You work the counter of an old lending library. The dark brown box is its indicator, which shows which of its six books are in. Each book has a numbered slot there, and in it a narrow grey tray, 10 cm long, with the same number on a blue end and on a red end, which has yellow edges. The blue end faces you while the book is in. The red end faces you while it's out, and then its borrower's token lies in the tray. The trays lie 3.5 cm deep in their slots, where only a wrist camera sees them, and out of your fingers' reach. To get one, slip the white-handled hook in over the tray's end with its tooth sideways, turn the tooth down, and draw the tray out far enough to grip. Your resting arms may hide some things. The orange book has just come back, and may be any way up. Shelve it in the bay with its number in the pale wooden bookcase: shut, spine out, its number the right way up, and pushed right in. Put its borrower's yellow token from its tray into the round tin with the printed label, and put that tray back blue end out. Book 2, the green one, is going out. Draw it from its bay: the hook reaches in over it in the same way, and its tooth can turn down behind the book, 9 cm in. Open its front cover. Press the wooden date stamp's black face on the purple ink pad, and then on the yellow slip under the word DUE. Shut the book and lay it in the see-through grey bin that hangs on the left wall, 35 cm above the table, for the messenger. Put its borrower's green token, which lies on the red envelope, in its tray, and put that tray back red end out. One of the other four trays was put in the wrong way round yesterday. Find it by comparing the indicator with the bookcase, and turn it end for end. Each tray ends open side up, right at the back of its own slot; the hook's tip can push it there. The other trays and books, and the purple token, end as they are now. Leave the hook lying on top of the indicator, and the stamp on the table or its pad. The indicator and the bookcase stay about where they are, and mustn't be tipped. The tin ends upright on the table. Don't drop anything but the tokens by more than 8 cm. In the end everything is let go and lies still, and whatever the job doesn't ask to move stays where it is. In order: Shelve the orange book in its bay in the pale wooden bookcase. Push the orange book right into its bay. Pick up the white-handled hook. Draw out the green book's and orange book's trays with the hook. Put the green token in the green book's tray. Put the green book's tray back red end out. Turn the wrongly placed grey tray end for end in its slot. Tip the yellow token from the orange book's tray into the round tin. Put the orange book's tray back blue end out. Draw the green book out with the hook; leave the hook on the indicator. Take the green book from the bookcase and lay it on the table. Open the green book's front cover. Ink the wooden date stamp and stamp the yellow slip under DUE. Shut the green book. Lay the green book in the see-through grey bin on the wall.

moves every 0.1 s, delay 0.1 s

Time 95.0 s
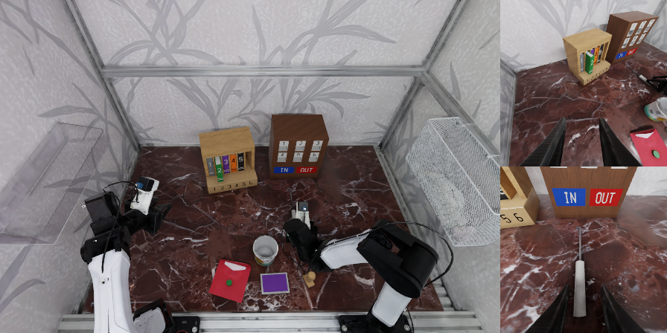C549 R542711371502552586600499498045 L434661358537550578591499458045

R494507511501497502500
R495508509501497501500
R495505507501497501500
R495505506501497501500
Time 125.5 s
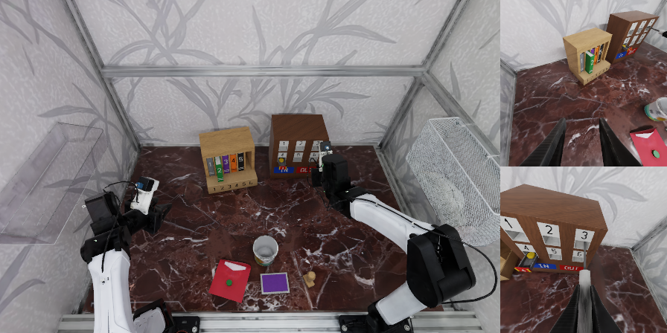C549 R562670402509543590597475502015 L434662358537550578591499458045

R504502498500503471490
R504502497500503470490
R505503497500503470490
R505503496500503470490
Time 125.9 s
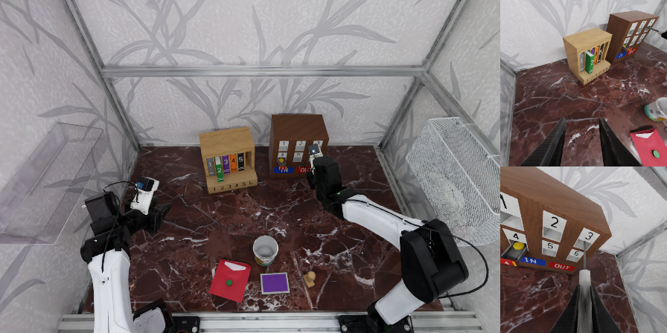C549 R561670403521538590587450501015 L434662358537550578591499458045

R505504496499503470490
R505506494499503470490
R505508494499503470490
R505509492499503470490
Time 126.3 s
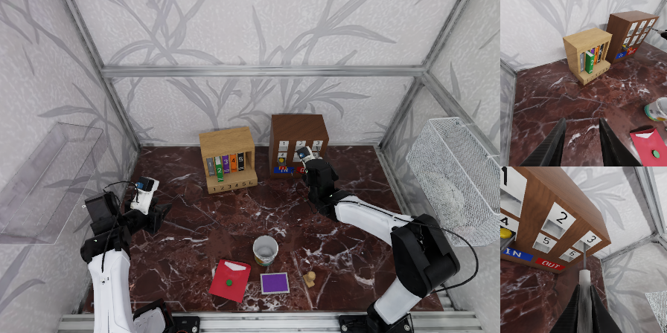C549 R561670403530530591570429500016 L434662358537550578591499458045

R505509491499503471490
R505510484499503476490
R505512478498503481490
R505514469498503487490
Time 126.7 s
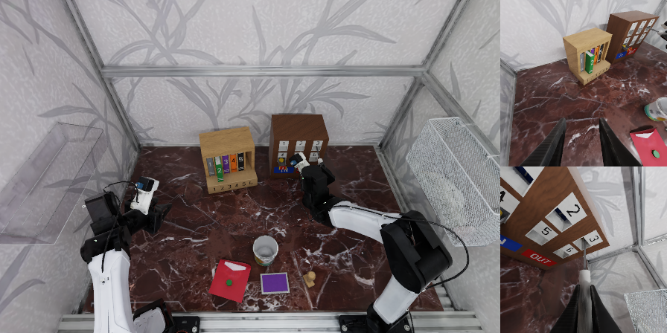C549 R561671402536522591554416499015 L434662358537550578591499458045

R505515463497502491490
R506513469495502493490
R506512469494502494490
R506512471494502495490
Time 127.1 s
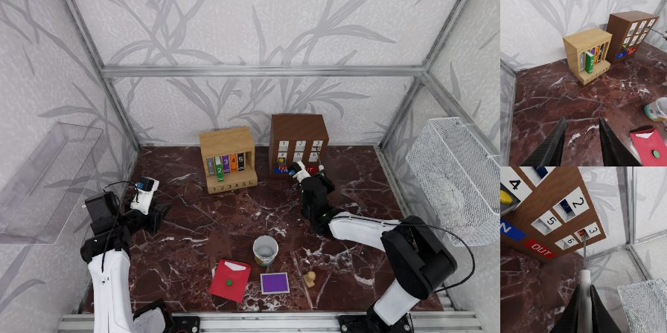C549 R561671394538517591549413496015 L434662358537550578591499458045

R506512468494501495490
R506512474494501496490
R506510477495502496490
R506509479495502497490
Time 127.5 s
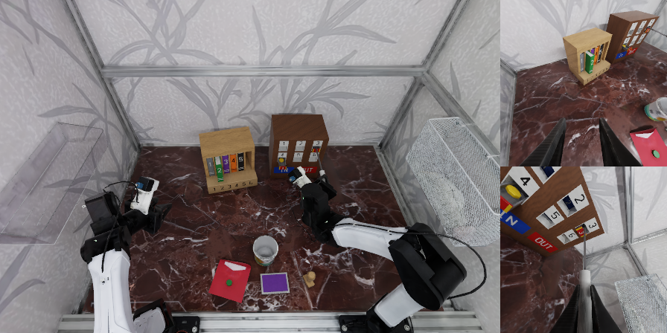C549 R561671389538517591547412497015 L434662358537550578591499458045

R506508479495502497490
R507507480496502498490
R507506481496502498490
R507504483496502498490
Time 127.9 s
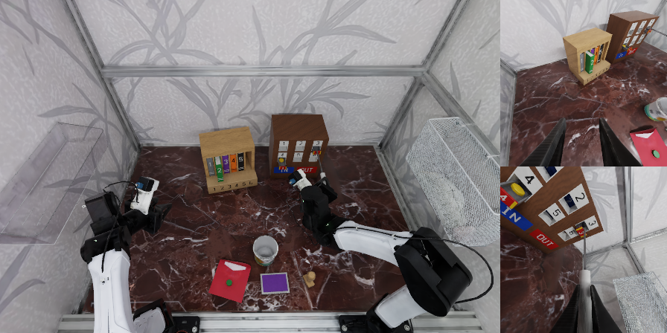C549 R561671386538518591547412498016 L434662358537550578591499458045

R506502484497502498490
R506503486497502498490
R506504488497502498490
R506505489498502499490
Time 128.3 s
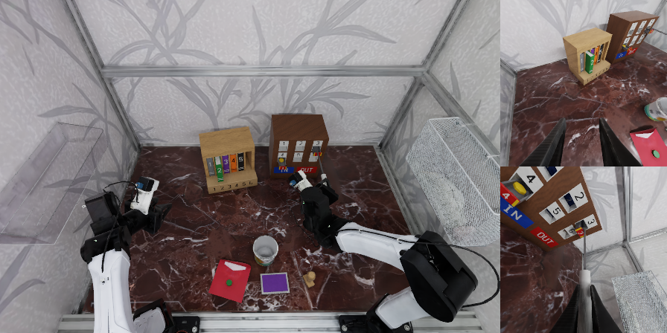C549 R561670384538519590546411499016 L434662358537550578591499458045

R506505490
R506504490
R506504490
R506504490
R506504490
R506504490
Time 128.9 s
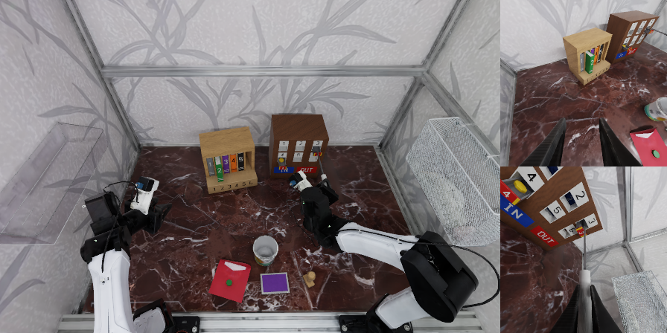C549 R561670384538519590546411499015 L434662358537550578591499458045

R505504492
R503504495
R501503497
R501503498
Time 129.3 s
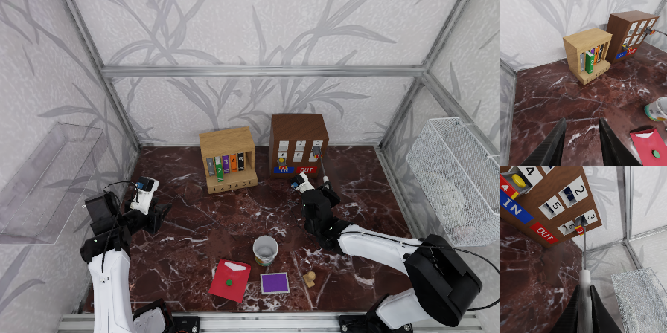C549 R562671382540520590546411499015 L434662358537550578591499458045

R501502499
R501502499
hold
R500502499
R501502499
R501502499
R500502499
R500502499
R500502499
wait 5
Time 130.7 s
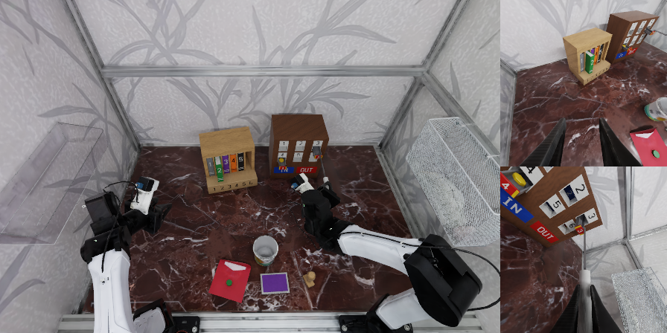C549 R562671382540520590546411499015 L434662358537550578591499458045

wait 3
R500498501
R500496503499500501490
R500490505499499505490
R499484507499499508490
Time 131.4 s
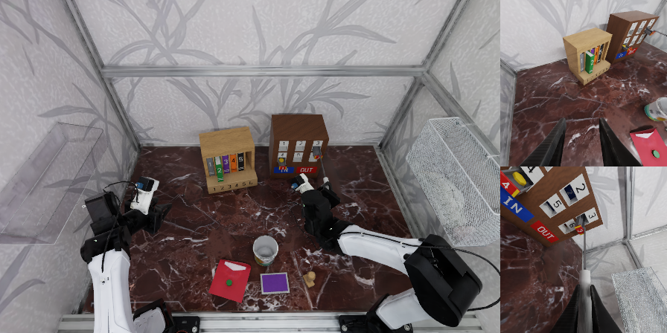C549 R562671381540521589546411500016 L434662358537550578591499458045

R498476507499499514490
R497470507500499520490
R499472501500499524490
R499478495500498526490
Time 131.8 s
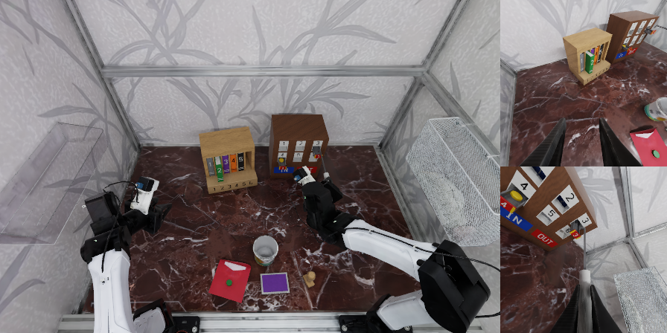C549 R562664382537525589557418500016 L434662358537550578591499458045

R499488487498498526490
R498492483498498526490
R494492485498499527490
R489489488499499528490
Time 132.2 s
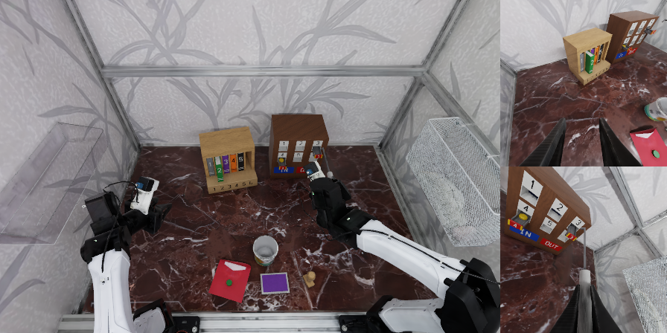C549 R563660378530533589575434500015 L434662358537550578591499458045

R483486495499499528490
R478485499499499528490
R474496502499499528490
R473508504499499528490
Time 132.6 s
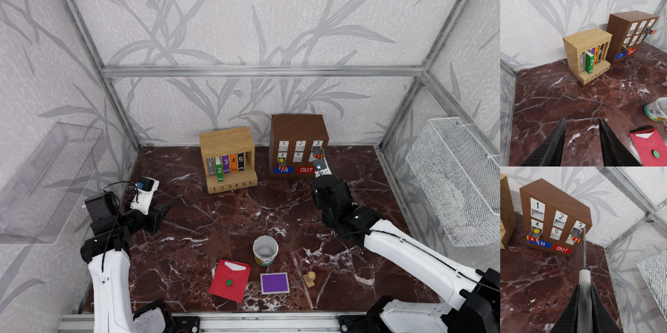C549 R559655375520540589591458499015 L434662358537550578591499458045

R474528505498499525490
R475538507498499523490
R477541507498499520490
R478532512500498518490
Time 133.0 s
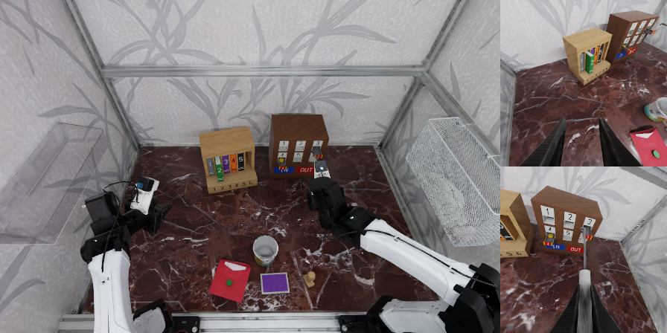C549 R554666375512547588597477499016 L434662358537550578591499458045

R479519516503498517490
R481511518504498515490
R485506515503498511490
R488501515503498508490
